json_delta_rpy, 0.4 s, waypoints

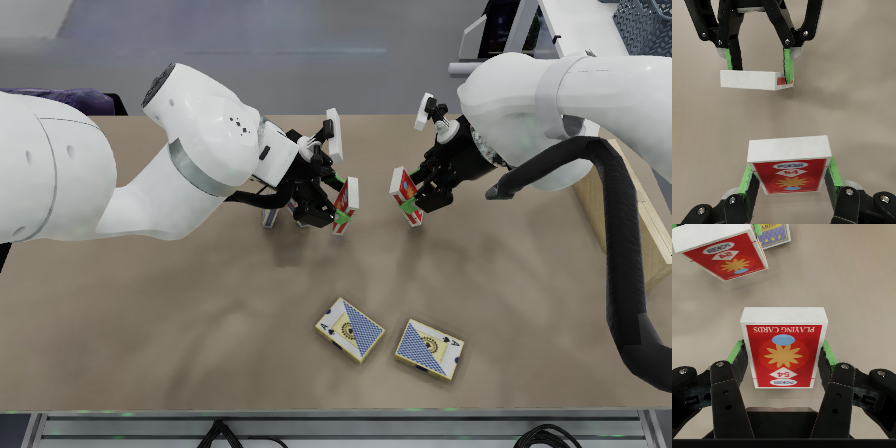R 532 -134 80, 4 60 -80, 97 -23 -12, 60. L 504 -20 91, 1 -68 -74, -100 0 -1, 60. Camera 23 -5 778, 54 0 -84, -1 -100 0

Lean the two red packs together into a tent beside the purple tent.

{"right": {"position": {"x": 7.5, "y": 7.2, "z": -3.1}, "rotation": {"roll": 6.1, "pitch": -4.2, "yaw": 4.6}, "grip": 0.22}, "left": {"position": {"x": 23.2, "y": -13.1, "z": -5.9}, "rotation": {"roll": 0.0, "pitch": 0.1, "yaw": 0.0}, "grip": 0.23}}
